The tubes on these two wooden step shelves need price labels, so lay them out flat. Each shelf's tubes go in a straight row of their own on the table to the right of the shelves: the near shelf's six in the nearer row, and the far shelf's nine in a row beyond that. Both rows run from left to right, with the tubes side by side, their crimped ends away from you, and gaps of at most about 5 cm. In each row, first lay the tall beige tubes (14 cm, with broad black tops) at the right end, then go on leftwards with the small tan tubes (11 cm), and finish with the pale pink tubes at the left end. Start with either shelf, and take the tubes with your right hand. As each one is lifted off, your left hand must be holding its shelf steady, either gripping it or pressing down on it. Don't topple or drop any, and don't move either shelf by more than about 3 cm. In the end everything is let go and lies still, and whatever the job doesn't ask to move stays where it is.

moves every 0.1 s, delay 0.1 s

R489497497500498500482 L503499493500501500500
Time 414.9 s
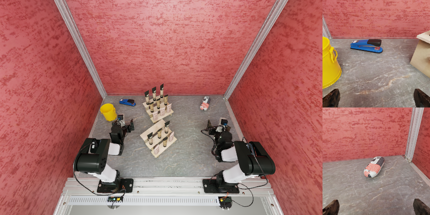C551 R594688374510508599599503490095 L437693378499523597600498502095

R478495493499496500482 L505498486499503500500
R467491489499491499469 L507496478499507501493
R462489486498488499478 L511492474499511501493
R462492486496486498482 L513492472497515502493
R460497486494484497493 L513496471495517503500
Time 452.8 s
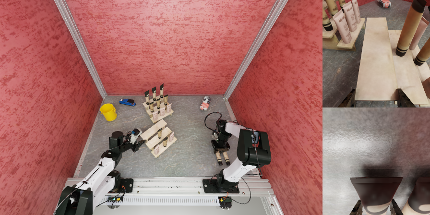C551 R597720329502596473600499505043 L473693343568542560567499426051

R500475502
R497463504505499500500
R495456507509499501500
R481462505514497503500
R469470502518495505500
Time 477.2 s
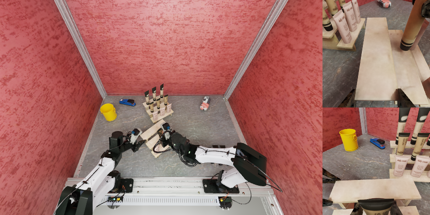C551 R498677347438526574577500564034 L473693343568542560567499426051

R515469479493503498490
R525479479486506495490
R534495479480508490490
R542515482476509486490
R547528483473510484490
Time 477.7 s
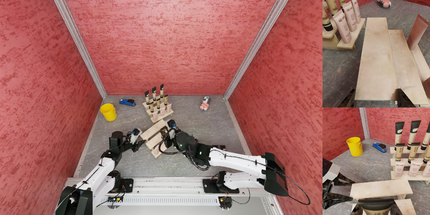C551 R505659338440533573579509561034 L473693343568542560567499426051

R550538485472510484490
R551540487472510484490
R550540489472509486490
R549539490472509487490
R546539490473508488490
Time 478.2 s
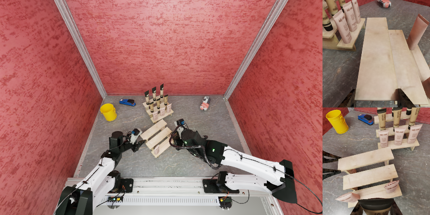C551 R522667334455561565587513548034 L473693343568542560567499426051

R544539489473508489490
R542539489472507490490
R540537489472507491490
R538536489473507491490
R536538488472506491490
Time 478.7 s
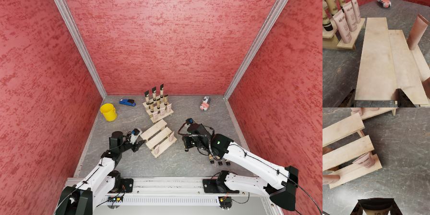C551 R538677334470581550593515533034 L473693343568542560567499426051

R535541488472506491490
R536541488471505491490
R534540488472505491490
R533540488472504491490
R532539488472504492490
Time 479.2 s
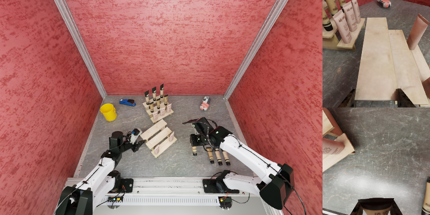C551 R552689335484595527598512516034 L473693343568542560567499426051

R532538488472504493490
R531538488472505493490
R529538487472505493490
R528538487472505494490
R526536487473505494490
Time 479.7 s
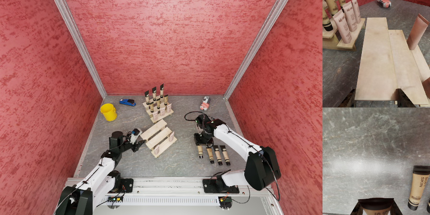C551 R563702336495600503600505505034 L473693343568542560567499426051

R519526486479503496490
R514523485483502498490
R512521485485501498490
R512523485486502498490
R511523485486502498490
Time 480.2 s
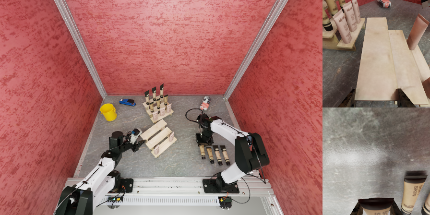C551 R569711337500599487600500499034 L473693343568542560567499426051

R509517485488501499490
R508515484489501500490
R506515483490500500490
R505517482490500500490
R505518480490500499490
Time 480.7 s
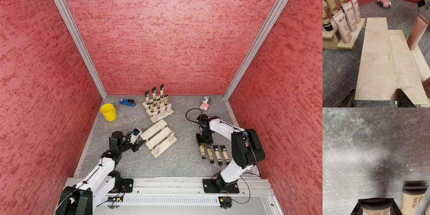C551 R570715339500599486600500499034 L473693343568542560567499426051

R506520477489500499490
R506519477489501499490
R506516477489501499490
R506513478489501499490
R506511477489501499490
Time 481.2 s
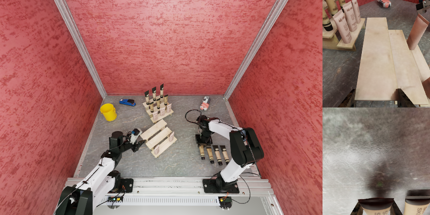C551 R570718339500599486600500499034 L473693343568542560567499426051

R506510476488501499490
R506510476488501499490
R506510476488501499490
R506509477489501499490
R504505483492500499490
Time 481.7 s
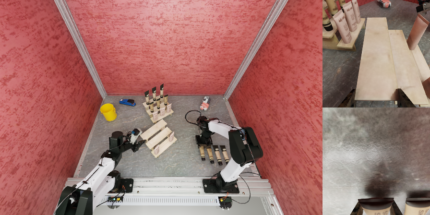C551 R571719337500598482600499498034 L473693343568542560567499426051

R502501491496500500490
R500499497
hold
hold
hold
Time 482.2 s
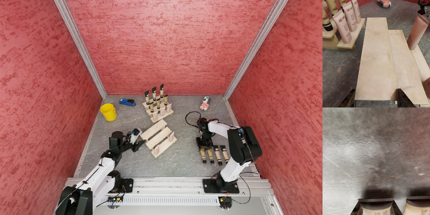C551 R572720333501597477600499498034 L473693343568542560567499426051

hold
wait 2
R500499501500500500514
R500499501500500500508
R500489501500500500505
R500478502
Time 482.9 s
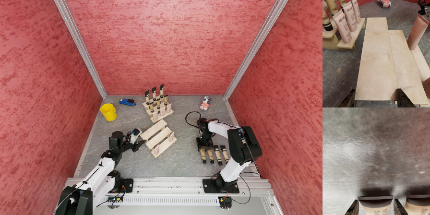C551 R572720333501597476600498498043 L473693343568542560567499426051

R499468504504499501500
R498460507508497503500
R496457507514494506500
R494458506517492508500
R489461507520490509508
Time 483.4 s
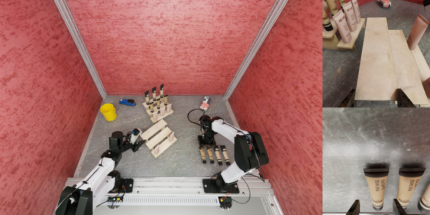C551 R571709333499598482600502501042 L473693343568542560567499426051

R485464507521489510508
R481469507521488510509
R477471507521487510505
R473473510522486511506
R470473513523487511500
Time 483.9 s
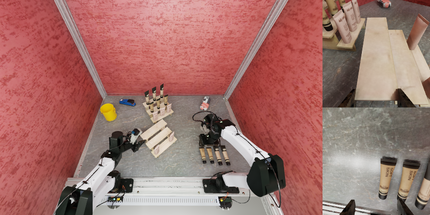C551 R567694333486599508598512517055 L473693343568542560567499426051

R467474515525487512500
R465474517526488513500
R463474519526488513500
R461473521527488513500
R459474522528488514500
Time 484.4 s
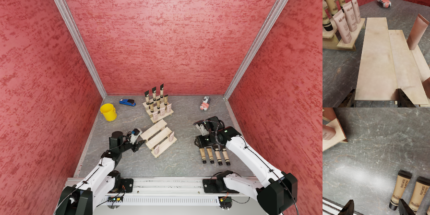C551 R556687334471592528592518535056 L473693343568542560567499426051

R458475522529488514500
R456475523529489515500
R454475525530489516500
R453478526531490516500
R454479527532490517500
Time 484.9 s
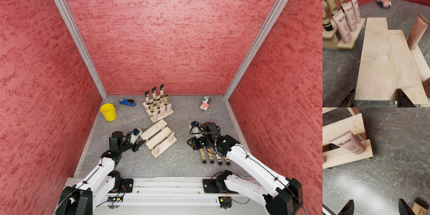C551 R543687335454578542582519554056 L473693343568542560567499426051

R454482526533490518500
R456483527534490519500
R459486525535490519500
R462487524535490520500
R469479521530492518500
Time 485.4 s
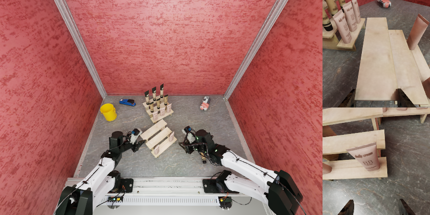C551 R533698338440561551572513568056 L473693343568542560567499426051

R473473520529493518500
R474467518529492519500
R477474514526492518500
R481476510523493515500
R482470510521494515500
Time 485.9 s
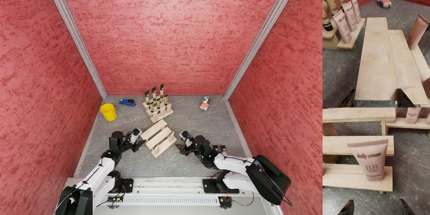C551 R529705340431547554565507576056 L473693343568542560567499426051

R484466511520496515500
R487470510517497513500
R490476508515498511500
R491478508514498511500
R492479507513498510500
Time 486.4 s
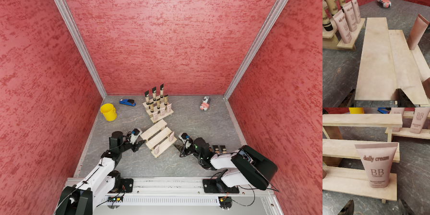C551 R526705341426538556562504579056 L473693343568542560567499426051

R492476507512498510500
R492472507512499509500
R493472507511499509500
R494476506509499507500
R495478505508499507500
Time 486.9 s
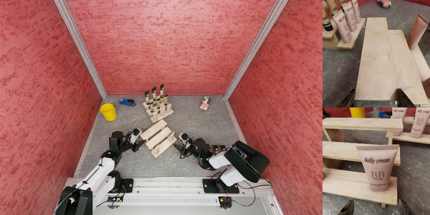C551 R526704341424533556561503579056 L473693343568542560567499426051

R495480504507500506500
R495481504507500506500
R496485503506500505500
R497489503504500503500
R499494502
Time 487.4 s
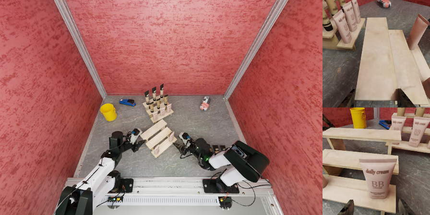C551 R525700342423527558560501580056 L473693343568542560567499426051

R499497501
R499497500
R499497500
R500498501
R501498502
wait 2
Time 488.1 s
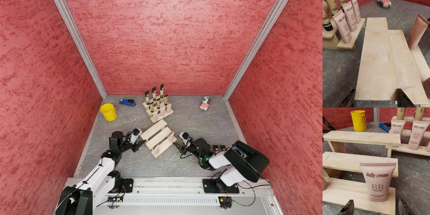C551 R524699343423526558560501580056 L473693343568542560567499426051

hold
hold
hold
hold
hold
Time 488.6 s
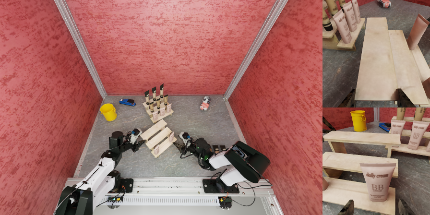C551 R524699342423526558560501580056 L473693343568542560567499426051

hold
hold
R495502504500501500500
R490505509
R486508513500502500500
R484510513500503500500
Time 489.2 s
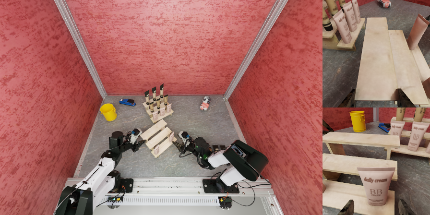C551 R522700345423527558561501579056 L473693343568542560567499426051

R486505511
R489501510
R494499507
R495501504
R497502501
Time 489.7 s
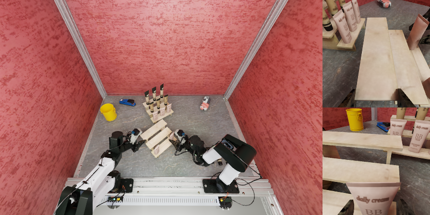C551 R518702349424527560562499579056 L473693343568542560567499426051

R497502501
R498502500
R498502500
R498503500499500501491
R498503500499500501491
R498502500499500501480
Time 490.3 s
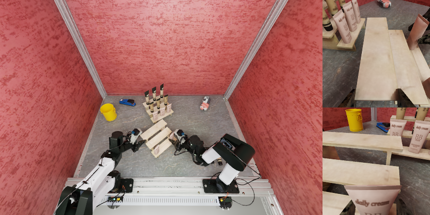C551 R518702349425527560562500578048 L473693343568542560567499426051

R498500499500500501484
R499499500500500501491
R500499500500500500495
R500499500500500500495
R500499500501500500495
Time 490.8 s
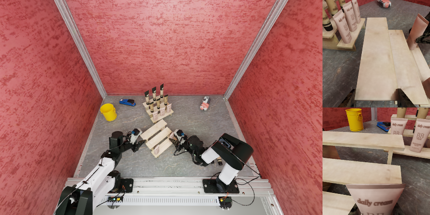C551 R517703349424527560562500578038 L473693343568542560567499426051

R500495500501500500505
R500491500
R502485499
R504480497
R504483498
R503493498
R503504498498500497500
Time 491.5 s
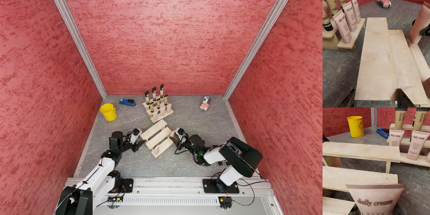C551 R518696349424523561562500578038 L473693343568542560567499426051

R502505498498500497500
R502502499
hold
R501498499
R501497500
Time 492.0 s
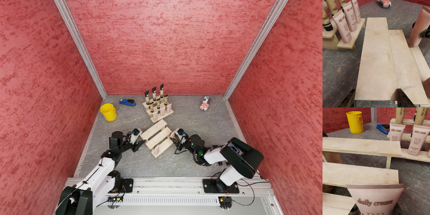C551 R518698348425527560562501578038 L473693343568542560567499426051

R500498500
hold
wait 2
R506497496497501499500
R512495492495502498500
R518495489489505495500
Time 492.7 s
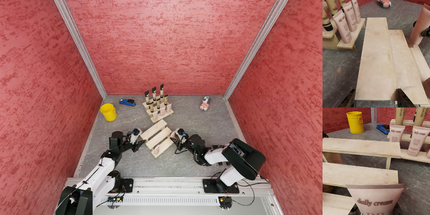C551 R519695348425526560562500578038 L473693343568542560567499426051

R523504487483508492500
R526518485475510488500
R526526485471511485500
R525528484470512484500
R526528483470512484500
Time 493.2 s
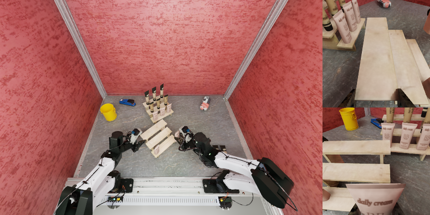C551 R526690344432540562569507572038 L473693343568542560567499426051

R528528481470512485500
R529527481470512485500
R529524481471513486500
R529521481472513486500
R529520481473513486500
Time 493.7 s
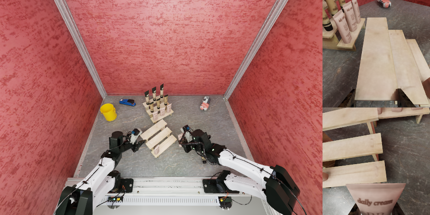C551 R534695338449569551579516559038 L473693343568542560567499426051

R530520482473514486500
R530522482472514486500
R531523481472514486500
R530522480472513486500
R528520479473513487500
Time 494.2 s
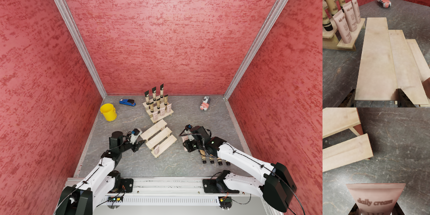C551 R541699335465586537589517543037 L473693343568542560567499426051

R526520479473512487500
R526519478472512487500
R525519478472512487500
R525519477472513488500
R523520476472513488500
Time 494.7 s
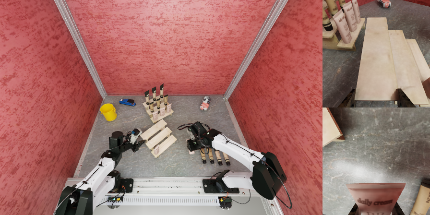C551 R550705331484598513596512525037 L473693343568542560567499426051

R523520476472513488500
R520520477472512487500
R519520477472512488500
R515513480479509491500
R513512481483508493500
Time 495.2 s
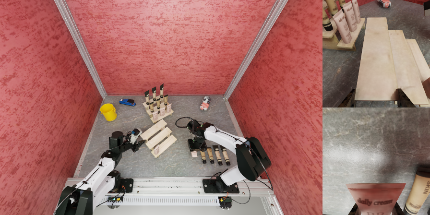C551 R555713328497599489599504510037 L473693343568542560567499426051

R511511482486506494500
R510513483486506494500
R509511484487505495500
R507509486490504496500
R506509487491504497500
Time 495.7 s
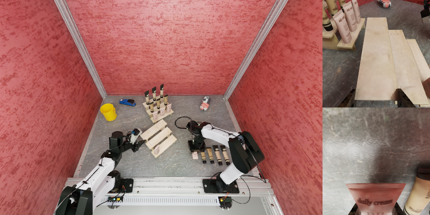C551 R557716327500598482600501507037 L473693343568542560567499426051

R506511487492503497500
R507513486491503497500
R508514485491503496500
R509512483491503496500
R509510482491503496500
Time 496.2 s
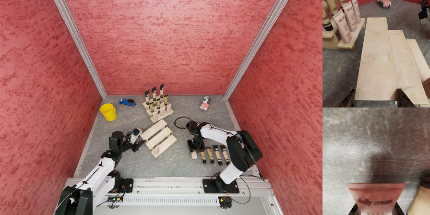C551 R556718328499599483600502506037 L473693343568542560567499426051

R509507482491503496500
R509506482491503496500
R509506482491503496500
R510506482491503496500
R509505483491502496500
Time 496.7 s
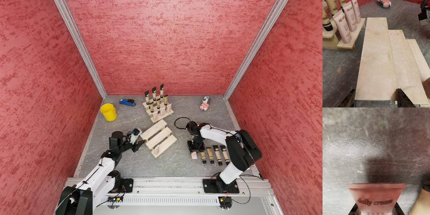C551 R556719327500598481600501505037 L473693343568542560567499426051

R507502487493502497500
R505501491495501498500
R503500495497500499500
R502500497
hold
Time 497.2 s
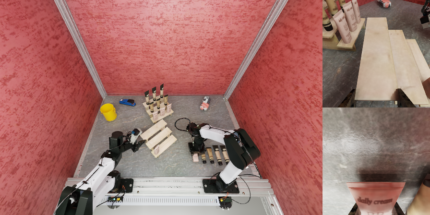C551 R558720324502597475600499503037 L473693343568542560567499426051

hold
hold
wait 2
R499499501501500500514
R499499501501500500508
R499490501
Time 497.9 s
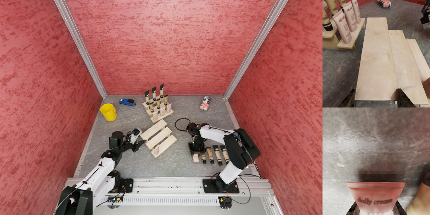C551 R558720324502597475600499503048 L473693343568542560567499426051

R499480501
R499471502503499501500
R497463506506498503500
R492462508513495506500
R488464507517493508500
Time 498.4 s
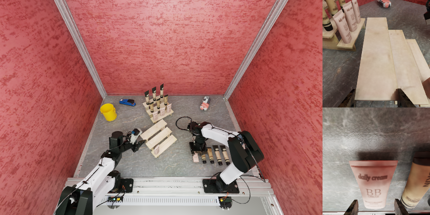C551 R559712323501597477600500504046 L473693343568542560567499426051

R481470506521491509504
R475476505522489510500
R472483505523489510506
R470486509524491510500
R467486512526492511505
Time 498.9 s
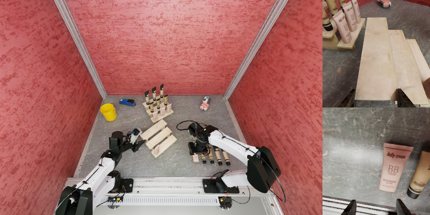C551 R552704321492600495598509518051 L473693343568542560567499426051

R465484515528493513500
R463484517528493514500
R462483518529493515500
R459482519529493515500
R458481519529493516500
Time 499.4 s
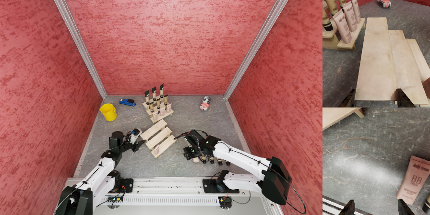C551 R541702319477595520592514537055 L473693343568542560567499426051

R457479519530494517500
R456477519530494518500
R455475518530494520500
R453473519530494521500
R452471518531494521500
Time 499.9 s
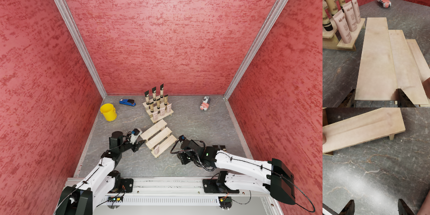C551 R532703319464585538585513551055 L473693343568542560567499426051

R451469517531493522500
R450468515531492522500
R451469514531492522500
R450469512530492523500
R450467510530492524500
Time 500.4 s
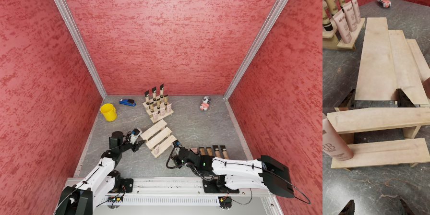C551 R520704320447567552575507566055 L473693343568542560567499426051

R459463510524495522500
R462461508522495523500
R465459507521496523500
R468466504519496521500
R473468503516497518500
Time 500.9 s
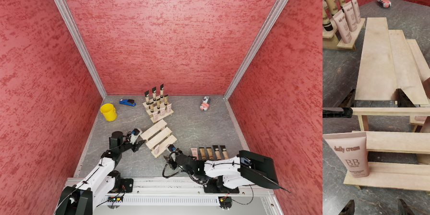C551 R509706321435548559566499575055 L473693343568542560567499426051

R476466503513498518500
R479467502511499518500
R481473500510499516500
R483478499509499514500
R484478499508500513500
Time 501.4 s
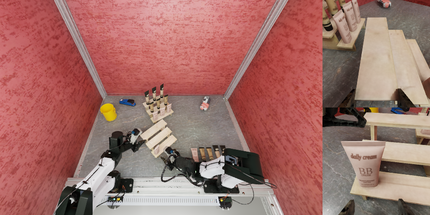C551 R505705320430539560564497577055 L473693343568542560567499426051

R486476500507500514500
R488474500506501513500
R490474501505501512500
R491475501504501511500
R492476501504501511500
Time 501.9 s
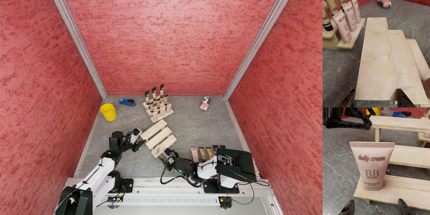C551 R502705320428535560563496578055 L473693343568542560567499426051

R492477501504501510500
R493479501503501510500
R495483501502501508500
R496488501502500506500
R497492500501500503500
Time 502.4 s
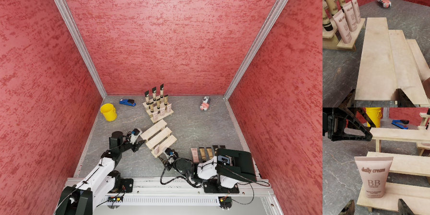C551 R501701320426528562564499577055 L473693343568542560567499426051

R498496500
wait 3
R494502504
R488503507500501500500
R483505511
R482508513
